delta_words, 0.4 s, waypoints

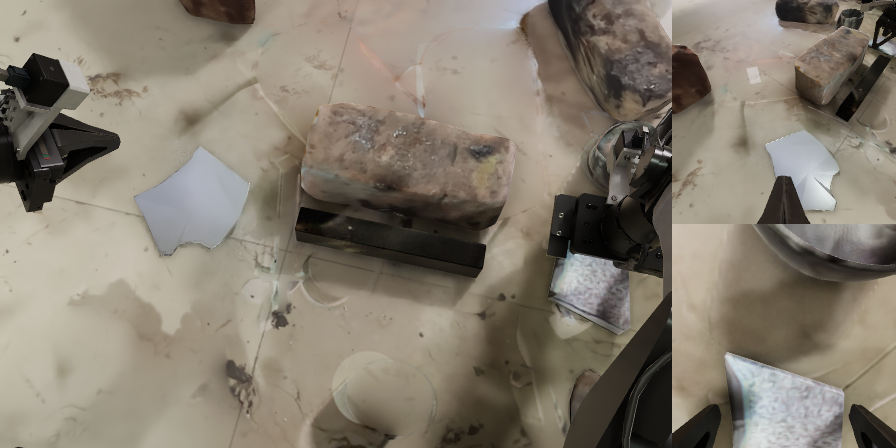R 302 733 255, 3 99 12, 98 0 -21, 92. L -234 605 326, 77 51 39, 46 -1 -89, 0. Camera 755, 0 93 36, 100 0 0

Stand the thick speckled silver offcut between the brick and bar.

R right 1 down 10 tipaway 0 L near 1 tipaway 0
